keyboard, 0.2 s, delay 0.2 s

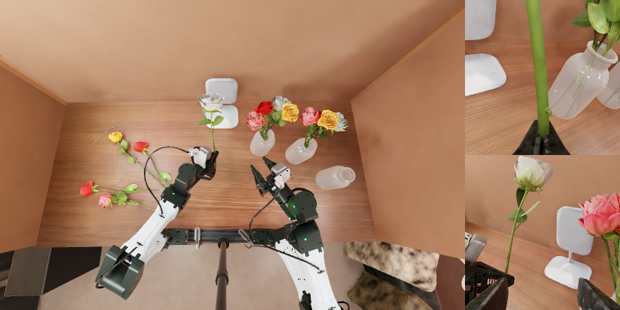R 114 616 124, -55 15 82, 83 7 55, 50. L -33 774 197, 60 32 73, 79 -30 -53, 4. Camera 998, 4 97 24, 100 -4 0

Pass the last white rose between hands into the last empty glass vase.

R> a19 r10 s10 q3 L> a1 r20 s2 i7 e1 x4
